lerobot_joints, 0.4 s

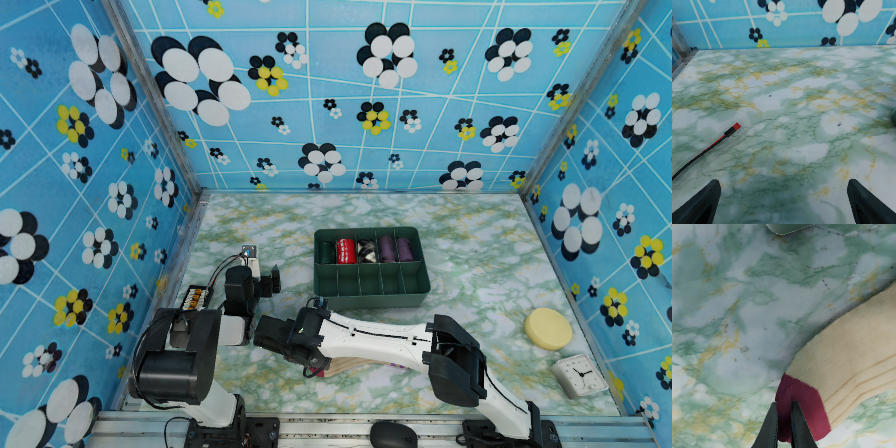R joints 75 131 114 -67 14 86, 164 138 59, 27 3 -96, -21 -97 -9, 9. L joints -2 90 22 43 -3 1, 388 296 68, 90 1 -43, 0 -100 -3, 90. Camera -114 71 879, 63 1 -77, 1 -100 -1
{"right_j1.pos": 74.9, "right_j2.pos": 131.4, "right_j3.pos": 113.7, "right_j4.pos": -66.5, "right_j5.pos": 14.5, "right_j6.pos": 86.3, "right_grip.pos": 10, "left_j1.pos": -1.8, "left_j2.pos": 90.1, "left_j3.pos": 22.5, "left_j4.pos": 43.0, "left_j5.pos": -2.7, "left_j6.pos": 0.8, "left_grip.pos": 100}

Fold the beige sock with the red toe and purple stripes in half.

{"right_j1.pos": 69.4, "right_j2.pos": 115.7, "right_j3.pos": 104.7, "right_j4.pos": -66.9, "right_j5.pos": 4.7, "right_j6.pos": 79.0, "right_grip.pos": 0, "left_j1.pos": -1.8, "left_j2.pos": 90.1, "left_j3.pos": 22.5, "left_j4.pos": 43.0, "left_j5.pos": -2.7, "left_j6.pos": 0.8, "left_grip.pos": 100}
